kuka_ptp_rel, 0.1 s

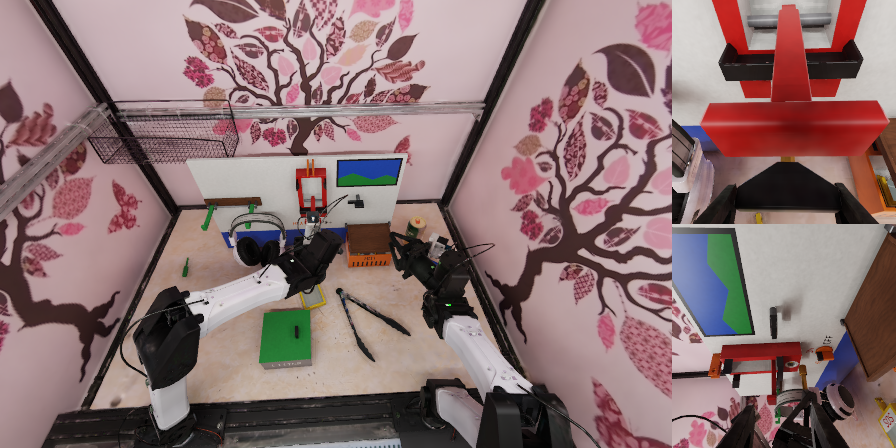R joints -4 63 30 29 -32 88, 361 -242 245, 88 46 -8, -7 -3 -100, 37. L joints -50 112 88 -15 -45 -28, 420 -18 193, 90 3 -44, 2 -100 -3, 62. Camera -73 -51 817, 66 -4 -75, -5 -100 1

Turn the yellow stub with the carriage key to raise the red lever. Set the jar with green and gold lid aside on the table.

R: GRIP(36.5)
L: PTP_REL {A1 0.02, A2 -0.01, A3 -0.14, A4 0.21, A5 0.06, A6 0.04}
L: GRIP(41.8)
